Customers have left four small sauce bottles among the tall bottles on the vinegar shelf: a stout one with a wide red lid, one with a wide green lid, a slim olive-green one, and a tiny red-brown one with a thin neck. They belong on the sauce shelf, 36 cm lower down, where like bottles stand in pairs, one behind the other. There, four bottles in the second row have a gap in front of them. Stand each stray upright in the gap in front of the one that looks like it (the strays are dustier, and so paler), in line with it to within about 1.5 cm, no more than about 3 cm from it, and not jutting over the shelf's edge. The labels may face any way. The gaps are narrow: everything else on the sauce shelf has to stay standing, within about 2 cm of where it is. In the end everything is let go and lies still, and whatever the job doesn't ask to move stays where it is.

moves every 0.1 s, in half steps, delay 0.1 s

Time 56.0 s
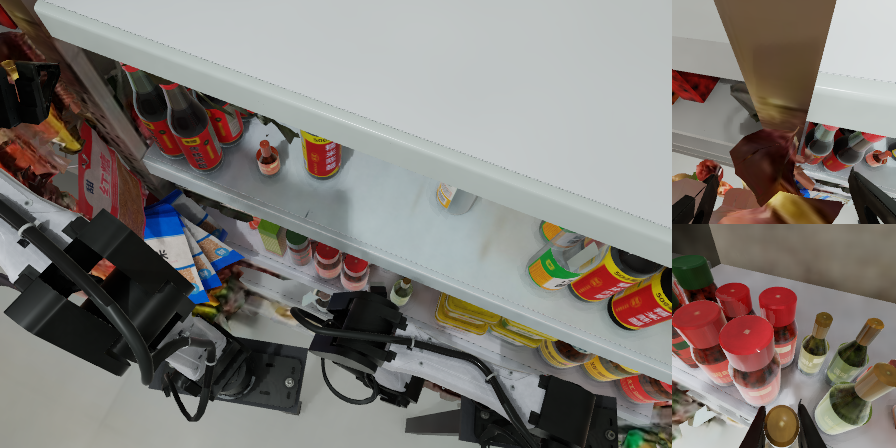C568 R517763317501539592600500499020 L404624352513554583598502483092

R502496502
hold
hold
hold
R505500515498504500490
R510502528498508500490
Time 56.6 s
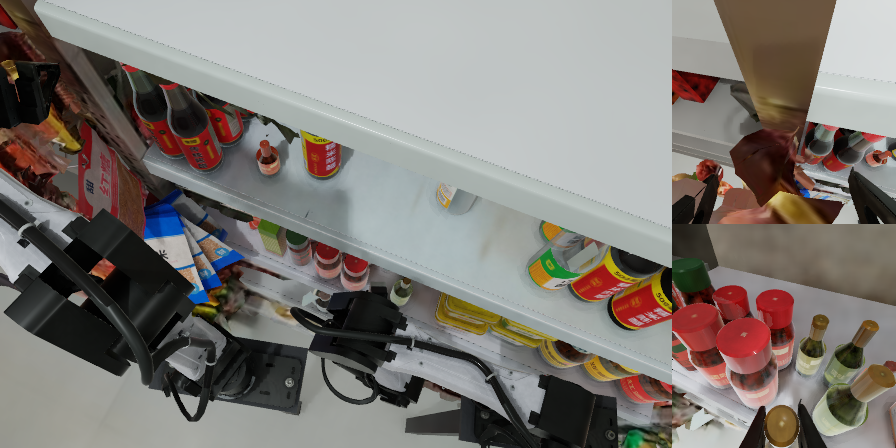C568 R518763318503538592600499497020 L404624352513554583598502483092

R507492552501514504490
R492484565502516508490
R481482551502510510490
R476478550505510511490
R477480552505508511490
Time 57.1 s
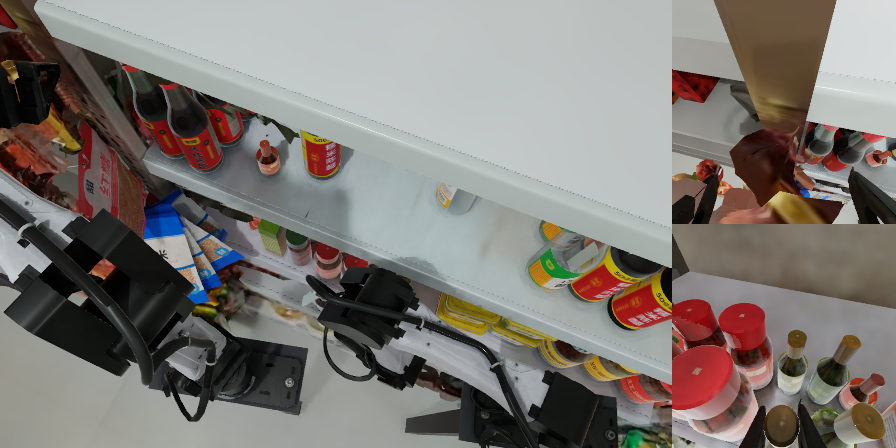C568 R523763326514538591599499486020 L404624352513554583598502483092

R477482544502506510490
R486492530501504506490
R485500518498500502490
R488506513
R496510509498498500490
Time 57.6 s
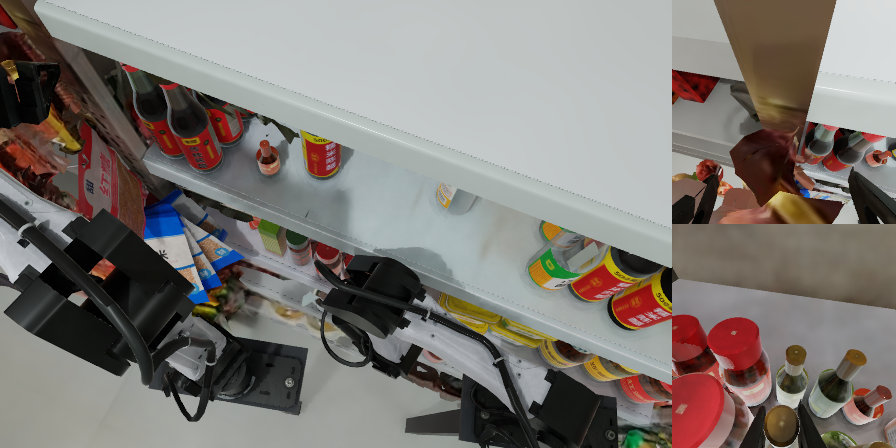C568 R524763331518538591598500480020 L404624352513554583598502483092

R499514506
R501520504496498499490
R502522500494496499490
R500526500494496499490
R498528500496496499490
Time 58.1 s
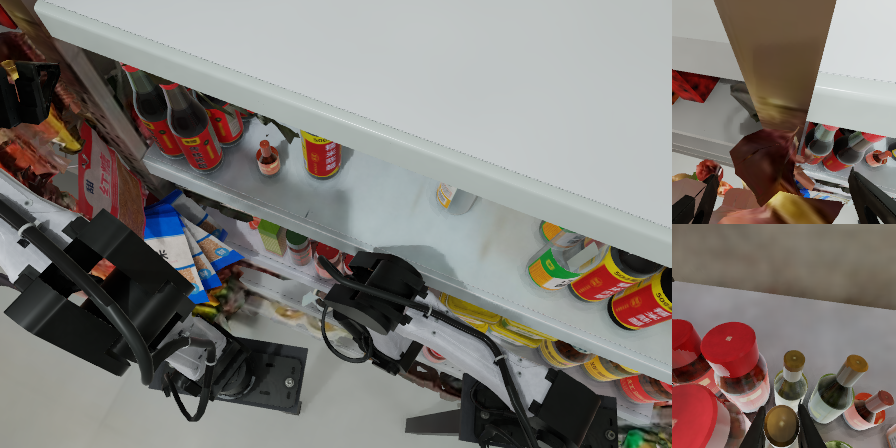C568 R525763332520537591598500479020 L404624352513554583598502483092

R497528503
R496522501496496499490
R496516499
R494514499
R494512499
